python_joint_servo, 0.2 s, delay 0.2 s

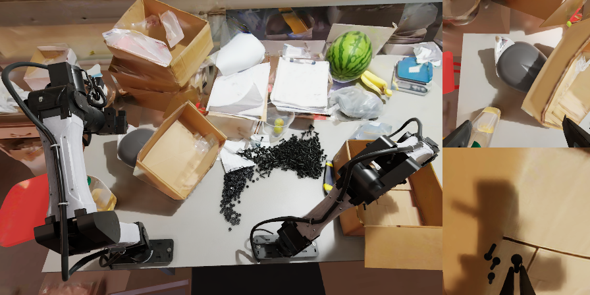R joints -62 114 85 -62 0 -68, 171 -556 55, 0 1 -100, 10 -99 0, 5. L joints 13 77 99 -84 6 11, 273 280 312, 48 2 -88, 3 -100 -1, 92. Camera -177 -34 865, 55 0 -83, -3 -100 -2
right.servo_j([-1.085, 1.992, 1.484, -1.079, 0.007, -1.181])
right.gripper.move(0.005)
left.servo_j([0.231, 1.339, 1.725, -1.473, 0.097, 0.189])
left.gripper.move(0.092)

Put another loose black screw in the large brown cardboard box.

right.servo_j([-1.089, 2.007, 1.462, -1.051, 0.011, -1.192])
right.gripper.move(0.000)
